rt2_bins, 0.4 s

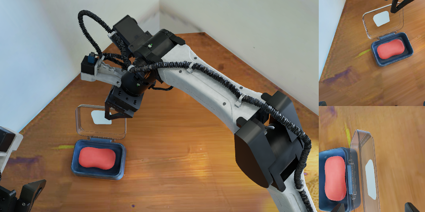R 306 105 94, -23 56 -80, 90 -19 -39, 59. L 131 246 244, 51 -26 -82, -45 -89 0, 94. Camera 48 0 823, 33 0 -94, -1 -100 0

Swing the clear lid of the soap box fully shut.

0 106 134 137 124 108 129 112 128 128 128 128 128 128 0
